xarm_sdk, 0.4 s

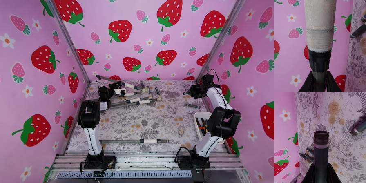R 456 -365 166, 57 20 -80, -78 -17 -60, 21. L 545 197 190, 82 -57 2, -10 -18 -98, 21. Camera -133 45 894, 64 1 -77, -1 -100 -2
right.set_servo_cartesian([456.2, -365.4, 166.3, -143.3, 3.3, -75.4])
right.set_gripper_position(188)
left.set_servo_cartesian([545.0, 197.3, 190.2, -88.8, -12.1, -125.0])
left.set_gripper_position(195)

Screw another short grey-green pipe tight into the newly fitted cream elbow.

right.set_servo_cartesian([449.9, -314.8, 220.5, -126.5, -2.4, -54.5])
right.set_gripper_position(0)
left.set_servo_cartesian([545.0, 197.2, 190.3, -88.8, -12.1, -125.0])
left.set_gripper_position(0)
